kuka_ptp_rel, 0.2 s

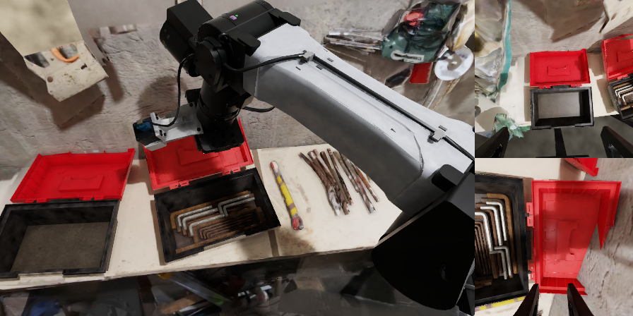R joints 42 130 132 -73 -1 -68, 378 36 163, 23 24 -94, 91 30 30, 30. L joints 12 77 97 -83 7 11, 277 347 300, 47 -2 -88, -2 -100 2, 95. Camera 60 -13 555, 58 -1 -81, -2 -100 1

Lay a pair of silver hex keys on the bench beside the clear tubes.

R: PTP_REL {A1 0.27, A2 0.06, A3 -1.50, A4 -3.31, A5 -0.79, A6 1.02}
R: GRIP(29.2)
